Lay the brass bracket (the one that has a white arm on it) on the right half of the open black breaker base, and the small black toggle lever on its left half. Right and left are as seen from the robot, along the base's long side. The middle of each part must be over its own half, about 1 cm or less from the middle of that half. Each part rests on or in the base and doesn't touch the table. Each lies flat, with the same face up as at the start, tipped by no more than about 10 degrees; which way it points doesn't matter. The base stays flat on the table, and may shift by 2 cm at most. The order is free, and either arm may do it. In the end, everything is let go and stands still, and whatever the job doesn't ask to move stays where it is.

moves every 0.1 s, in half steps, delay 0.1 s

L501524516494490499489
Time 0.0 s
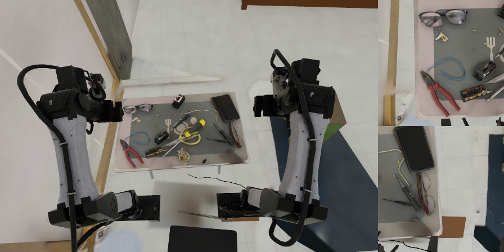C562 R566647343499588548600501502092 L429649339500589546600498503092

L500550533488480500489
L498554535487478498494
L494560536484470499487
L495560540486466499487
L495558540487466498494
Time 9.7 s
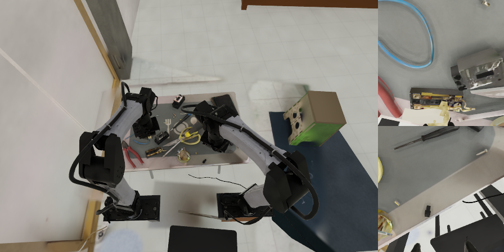C562 R523694326505600506587499451033 L454703341500600496593502536013

R462558483487524506500 L534500451506524499500
R468552481487522506500 L531496460508522499500
R477534486493518505500 L520492478508514499500
R486530488494512503500 L510500488508510499500
R491530494496508503500 L506506497510506498500
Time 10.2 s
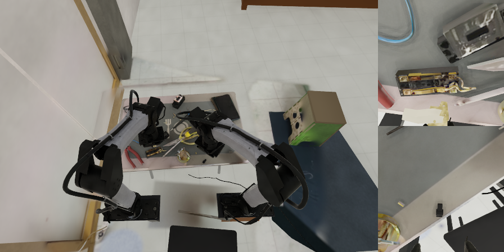C562 R518703324501600501581499442033 L460706332499600495597502524013

R493532493496506501500 L505510495508506499500
R495528493496506501500 L505506495508506499500
R495524495 L504502497508506499500
R495522495 L504502499508506499500
R495524495 L504502501508506499500
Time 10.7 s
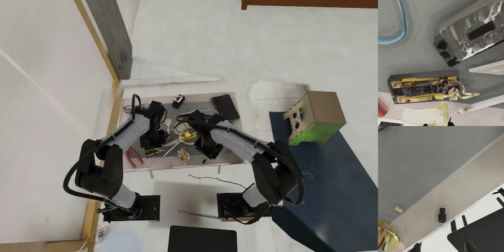C562 R517707323500600500580500440033 L460710331499600496597502523013

R495524495 L504502499508506499500
R495518495 L504498499506506499500
R497512496 L502494500506506499500
R497508496 L503490504506504499500
R497506496 L503490504506504499500
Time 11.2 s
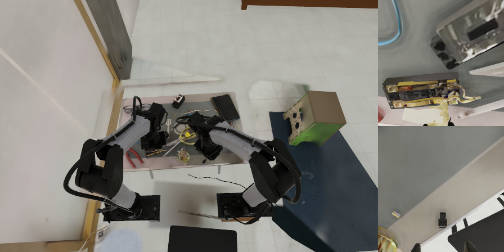C562 R516710323500600499579499439033 L460712330499600496598501521013

R497506496 L503490504506504499500
R495506497 L503490504506504499500
R498506498 L503490504506504499500
R500504498 L503492504506502499500
L500496502
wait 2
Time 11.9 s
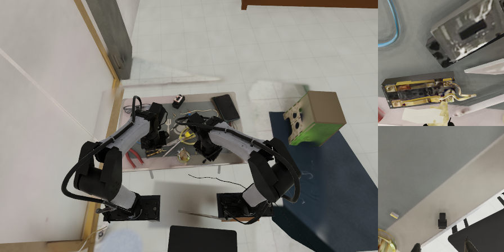C562 R516711323500600499579499439033 L461711331500600499598500520013

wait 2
R494518491500502500500 L502512498
R491532483 L505520495
R492534479 L505524493
R497530486 L503524493
R499526494 L499522496
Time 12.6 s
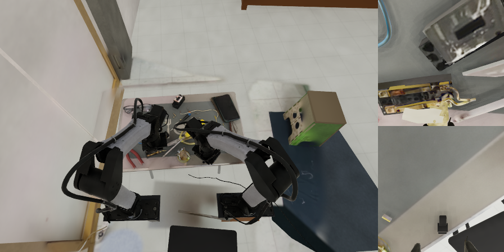C562 R515716321500600499579500439033 L462713330501600500598499518013

R502524498 L497522496
R504520497 L497522496496496503500
R502518498 L497524496494496503500
R502516500 L497524494494496503500
R502518500 L497526494494496503500
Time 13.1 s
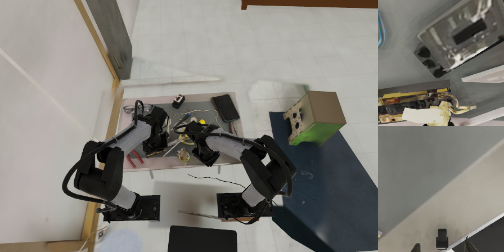C562 R515720320500600499578500438033 L462716331501600502598498518013

R502516500 L497524494492496503500
R502510500 L497520494492496503500
R502504500 L497516494494496503500
L497514496494496503500
L497514494494496503500
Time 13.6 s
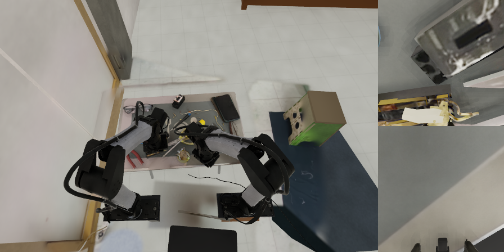C562 R515722320500600499578499438033 L462717331501600502598499518013

L497512496494496503500
L497510496
L498506498
hold
hold
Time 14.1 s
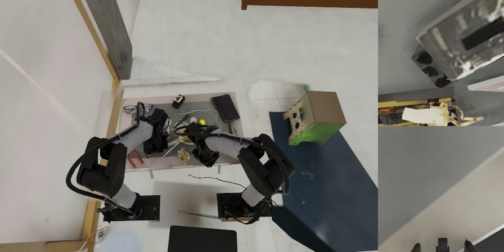C562 R515722320500600499578499438033 L462719330500600499598500520013

hold
hold
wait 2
R502502498498502498474 L500500500500500500524
R502502498498500498474 L500500500500500500524
R504502497498500498489 L500500500500500500513
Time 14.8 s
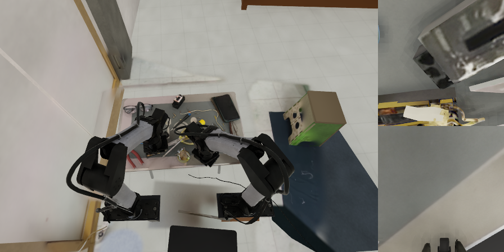C562 R514722320500600499578500438014 L462719330500600499598500520029

R504500497
R504500497
hold
R504500497
R504500497
R504500497
R504500497
R504500497
R504500497
R504500497
hold
R504500497
R504500497
R504500497
hold
R504500497
R504500497 L504492513504500497500
R504500497 L509484525508500497500
R495494505500500502500 L509454525508500497500
R488488512503500504500 L506424523508498497500
R487486517 L506420521508498497500
R487452517 L482402522511490496500
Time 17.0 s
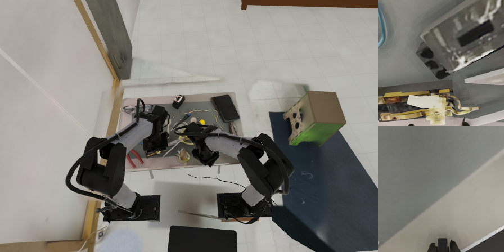C562 R514722321500600499578500438010 L462714331499600498598501520035

R487418517 L455388520509484496500
R467400522507498507500 L433400520511480496500
R447396530512498512500 L423422526515482495500
R436398528512498512500 L419442515510488498500
R451422519510498510500 L447458510508496499500
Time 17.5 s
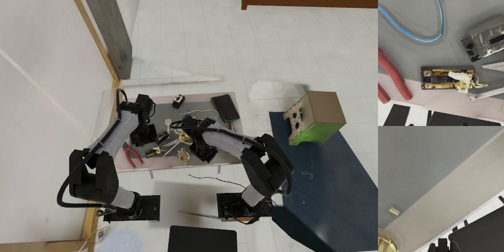C562 R511712321502600497579496439010 L451699332500600498595501533035

R440444519510500508500 L445460512510496498500
R431458515505500505500 L433460510510494498500
R415460515505498503500 L417456511510490498500
R437464513505500503500 L441460511510496498500
R436468516505502505500 L441462511510498498500
